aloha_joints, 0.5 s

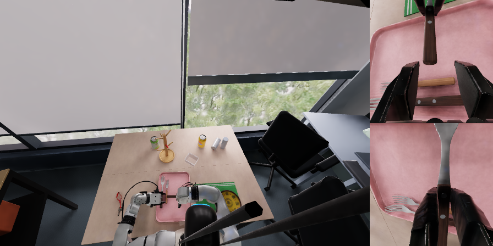R joints -112 -4 77 14 -78 -85 25, 231 83 79, 32 5 -95, -95 -5 -32, 13. L joints 10 77 9 -8 -34 -16 -65, 212 183 96, 24 -78 -57, -95 -7 -31, 36. Camera -44 72 1007, 70 1 -71, 5 -100 3
[0.176, 1.341, 0.153, -0.142, -0.587, -0.283, -1.133, 0.44, -1.953, -0.063, 1.337, 0.239, -1.356, -1.484, 0.431, 0.16]

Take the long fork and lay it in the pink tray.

[0.157, 1.357, 0.157, -0.127, -0.589, -0.285, -1.135, 0.44, -1.988, -0.067, 1.377, 0.225, -1.357, -1.442, 0.402, 0.00]
